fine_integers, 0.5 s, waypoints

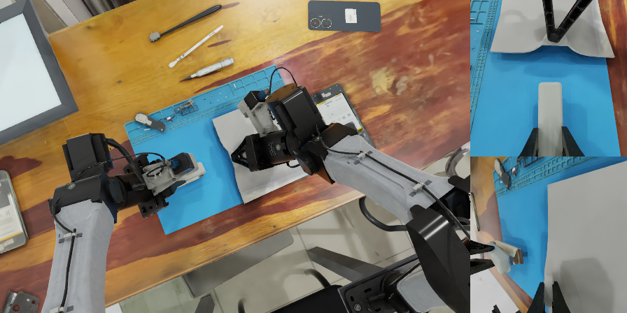R 359 -45 35, 23 67 -71, -3 -72 -69, 9. L 364 83 50, 2 -64 -77, -100 -3 0, 24. Camera 244 10 790, 15 -7 -99, -39 -92 0
35905,-4460,3510,-23675,1463,-2671,865,36425,8276,5041,18448,-17925,6687,2367

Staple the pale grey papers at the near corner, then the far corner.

36312,-4380,3997,-23597,1427,-2855,0,36299,8261,4733,18387,-17905,6535,0
